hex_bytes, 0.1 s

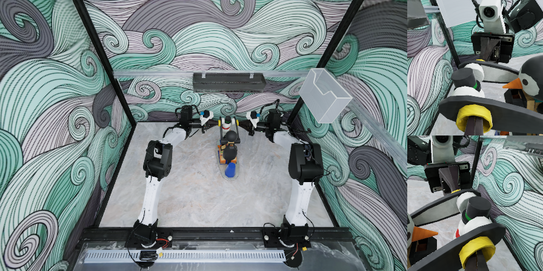R 201 655 660, -94 12 31, 28 -22 93, 0. L 79 656 660, 99 9 14, 11 24 -96, 0. Camera 869, 0 75 66, 100 0 0

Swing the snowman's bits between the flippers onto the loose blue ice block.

7F2800807800800800FFF7F07F9803800800800FFF
